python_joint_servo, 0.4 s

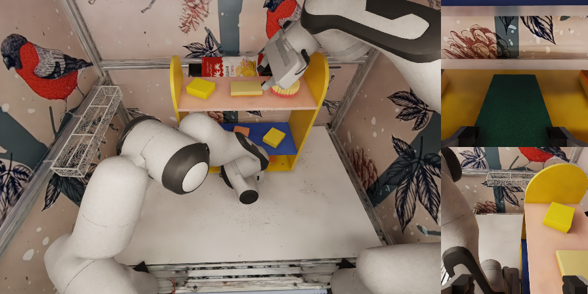R joints -52 -11 23 -107 44 107 -34, 467 -53 548, 0 64 -77, 100 1 0, 76. L joints 16 40 -5 -115 120 134 -107, 508 -19 51, 86 2 -50, 2 -100 0, 55. Camera -88 73 894, 64 0 -77, -1 -100 -1
right.servo_j([-0.902, -0.192, 0.403, -1.864, 0.763, 1.872, -0.602])
right.gripper.move(0.076)
left.servo_j([0.282, 0.696, -0.095, -2.002, 2.093, 2.332, -1.863])
left.gripper.move(0.055)

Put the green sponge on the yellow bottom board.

right.gripper.move(0.078)
left.servo_j([0.308, 0.759, -0.083, -1.912, 2.128, 2.369, -1.857])
left.gripper.move(0.052)
